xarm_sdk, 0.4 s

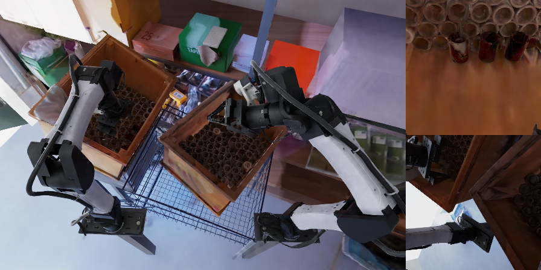R 194 -45 1202, 23 78 -59, 24 -63 -74, 91. L 285 292 1037, 9 -1 -100, 95 -31 8, 91. Camera -179 0 1715, 54 1 -84, 4 -100 1
right.set_servo_cartesian([194.1, -45.1, 1201.8, -128.3, -19.1, -1.7])
right.set_gripper_position(846)
left.set_servo_cartesian([285.2, 292.3, 1036.5, 175.2, -1.1, 72.3])
left.set_gripper_position(841)

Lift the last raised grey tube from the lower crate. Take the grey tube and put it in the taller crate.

right.set_servo_cartesian([194.0, -45.2, 1201.9, -128.3, -19.2, -1.7])
right.set_gripper_position(850)
left.set_servo_cartesian([284.1, 292.4, 1056.9, 172.0, -1.7, 72.4])
left.set_gripper_position(847)
